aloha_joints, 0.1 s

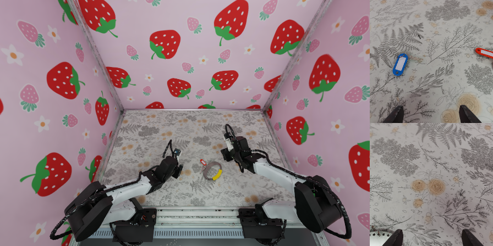R joints 24 76 37 -8 6 -2, 328 -183 103, 67 17 -73, 34 -93 10, 61. L joints -45 69 23 6 -14 -9, 252 108 85, 68 -36 -64, -48 -88 -2, 57. Camera -112 61 888, 63 0 -77, 0 -100 0
[-0.788, 1.203, 0.394, 0.099, -0.236, -0.161, 0.63, 0.416, 1.319, 0.642, -0.132, 0.111, -0.026, 0.68]

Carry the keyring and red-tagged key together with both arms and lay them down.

[-0.893, 1.237, 0.450, 0.034, -0.299, -0.217, 0.55, 0.473, 1.371, 0.747, -0.300, 0.112, 0.029, 0.60]
